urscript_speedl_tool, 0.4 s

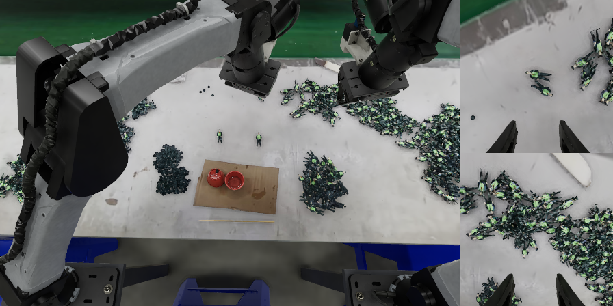R 236 467 298, -2 99 12, 98 0 18, 45. L 41 491 339, 14 97 19, 90 -5 -43, 44. Camera 548, -2 93 36, 100 2 0

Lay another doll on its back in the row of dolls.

speedl(in_tool([-0.001, 0.000, 0.001, 0.00, 0.00, 0.00]), a=5) # right
rq_move(131) # right
speedl(in_tool([0.040, 0.004, 0.032, -0.02, 0.10, 0.23]), a=5) # left
rq_move(131) # left
